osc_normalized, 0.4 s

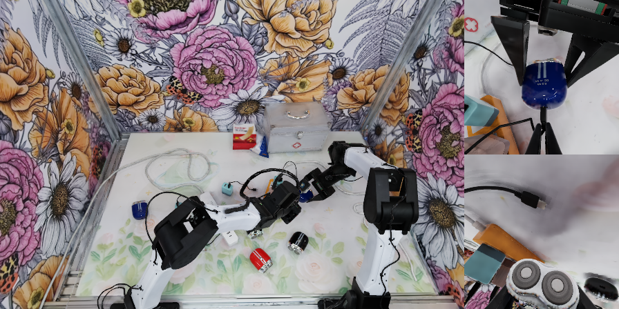R 371 -220 63, -7 60 -79, -78 -52 -33, 55. L 330 -166 76, 54 -57 -62, -79 -59 -14, 5. Camera -130 51 881, 65 -1 -76, -2 -100 0

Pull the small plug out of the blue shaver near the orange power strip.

[0.004, -0.005, 0.005, 0.024, 0.035, 0.004, 0.67, -0.005, 0.022, 0.001, 0.004, -0.002, -0.001, 1.00]
